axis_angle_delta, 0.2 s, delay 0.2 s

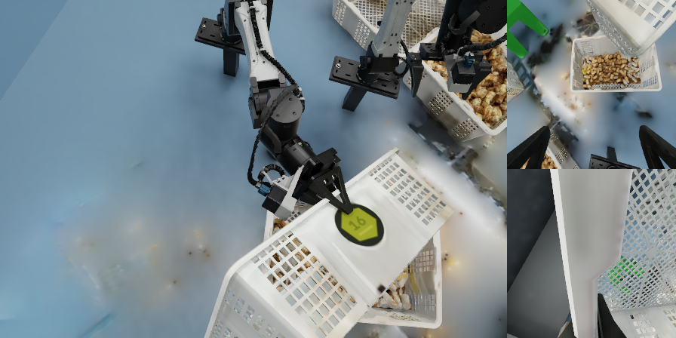R 540 147 617, 58 80 12, 41 -16 -90, 10. L 230 293 556, 61 22 -77, 19 -97 -13, 94. Camera 735 8 1297, -30 -3 -95, -28 96 6

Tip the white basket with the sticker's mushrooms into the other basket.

right position: -4.1 -6.3 3.4; rotation: -0.94 -0.19 -0.29 15.5; gripper: 0.0
left rotation: 0.66 -0.30 -0.69 0.2
